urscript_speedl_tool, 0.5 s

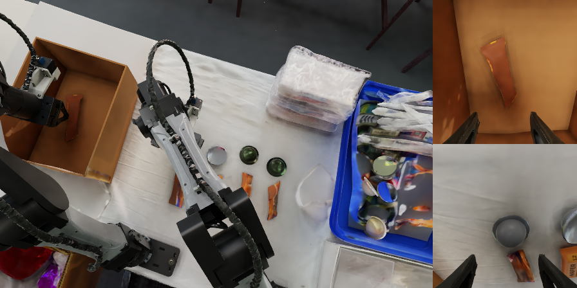R -92 720 157, 0 100 -2, 91 -1 -40, 70. L -403 674 236, 5 99 16, 96 0 -27, 57. Camera 775, 0 97 23, 100 0 0

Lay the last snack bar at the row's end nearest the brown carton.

speedl(in_tool([0.000, 0.001, -0.003, 0.00, 0.00, 0.00]), a=5) # right
rq_move(63) # right
speedl(in_tool([0.000, -0.001, -0.002, 0.00, 0.00, 0.00]), a=5) # left
rq_move(97) # left
